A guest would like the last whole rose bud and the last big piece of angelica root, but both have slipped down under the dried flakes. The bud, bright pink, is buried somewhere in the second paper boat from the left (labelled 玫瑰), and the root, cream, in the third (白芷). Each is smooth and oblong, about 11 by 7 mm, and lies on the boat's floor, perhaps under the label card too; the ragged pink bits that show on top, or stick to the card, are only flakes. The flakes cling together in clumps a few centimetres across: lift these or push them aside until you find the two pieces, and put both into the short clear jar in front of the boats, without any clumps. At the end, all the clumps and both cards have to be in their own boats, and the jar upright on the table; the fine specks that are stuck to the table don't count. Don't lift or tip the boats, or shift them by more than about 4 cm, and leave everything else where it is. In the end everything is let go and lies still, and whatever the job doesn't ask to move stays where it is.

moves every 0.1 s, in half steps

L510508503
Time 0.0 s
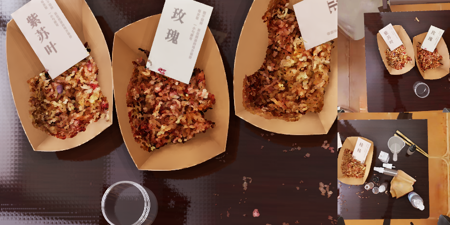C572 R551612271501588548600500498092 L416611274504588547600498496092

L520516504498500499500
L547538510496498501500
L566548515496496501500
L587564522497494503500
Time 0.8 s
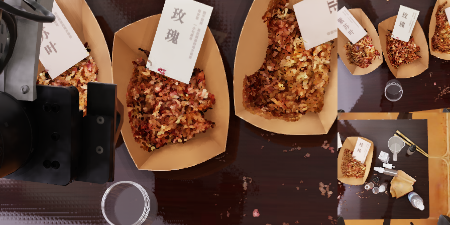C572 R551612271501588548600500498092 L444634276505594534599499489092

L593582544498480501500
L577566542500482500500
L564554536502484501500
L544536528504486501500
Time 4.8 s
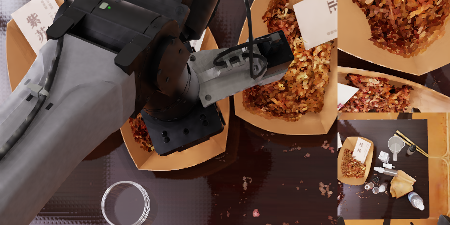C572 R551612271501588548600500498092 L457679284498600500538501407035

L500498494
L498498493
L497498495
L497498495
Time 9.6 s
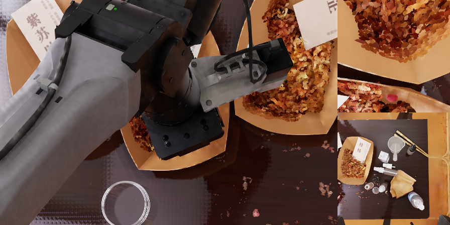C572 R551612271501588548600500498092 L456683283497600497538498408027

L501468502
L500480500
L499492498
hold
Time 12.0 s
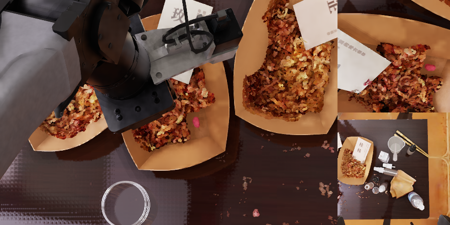C572 R551612271501588548600500498092 L446679290499600500540500408027

L499534496
L498530493
L498530493
L498530493
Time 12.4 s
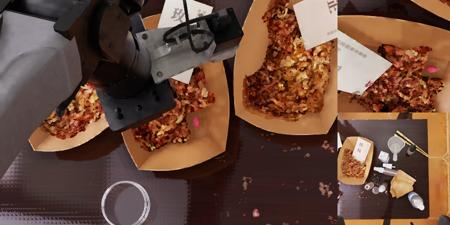C572 R551612271501588548600500498092 L446680290499600500539500408027

L496530493
L497528491
L497518495
L500506500
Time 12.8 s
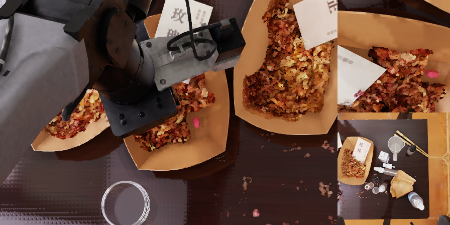C572 R551612271501588548600500498092 L446683289498600498538498408027

hold
hold
hold
hold
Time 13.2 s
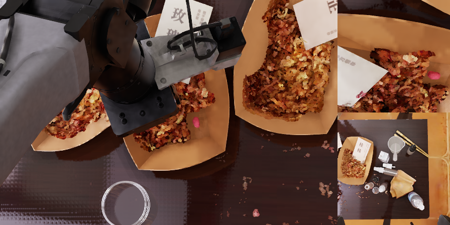C572 R551612271501588548600500498092 L446683289498600498538499408027

L499498498500500500514
L499496498500500500510
L501482498500500500505
L501470498
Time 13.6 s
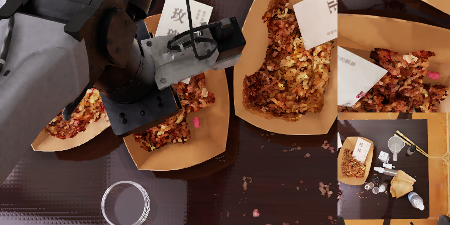C572 R551612271501588548600500498092 L446683289498600498538499408037

L504464495500484500495
L508458494500468500495
L514460494500450500495
L519460493502436499495
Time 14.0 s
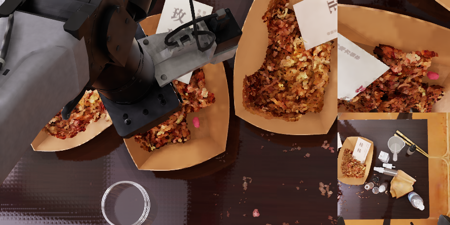C572 R551612271501588548600500498092 L446682288498600497550498414031

L522464490502430499495
L522466490502426499495
L522466490502422499495
L520466487504422499495
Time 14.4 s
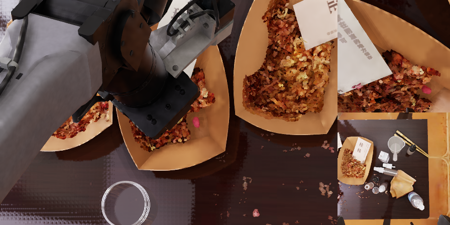C572 R551612271501588548600500498092 L449682288498600496573499431025

L523466486504420499495
L522466483502420499495
L522468483502418499495
L520470481502418499495
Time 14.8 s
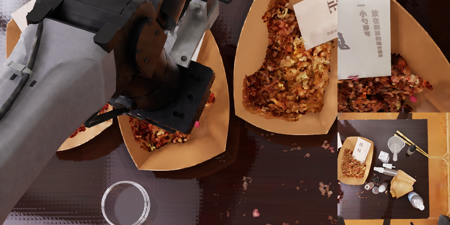C572 R551612271501588548600500498092 L453682287499600497594500465017

L518470480502420499495
L516472480502420499500
L514474481501422498500
L511476483501426498500
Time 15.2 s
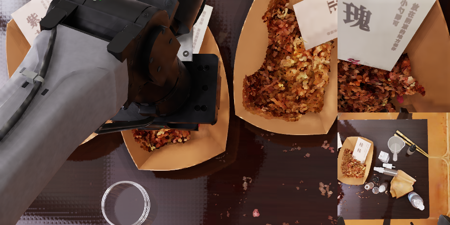C572 R551612271501588548600500498092 L455682285499600497600501500014

L511488484501446498500
L511498483501464498500
L510500486502478499500
L510498495505488497500
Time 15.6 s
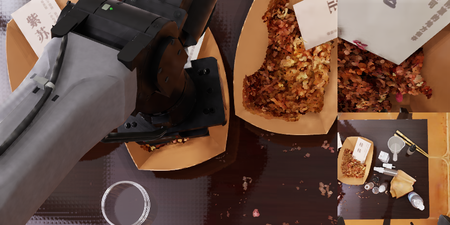C572 R551612271501588548600500498092 L456683282498600495599503516014

L509492505507492496500
L508488507507494496500
L508486507506494495500
L507486504505494497500
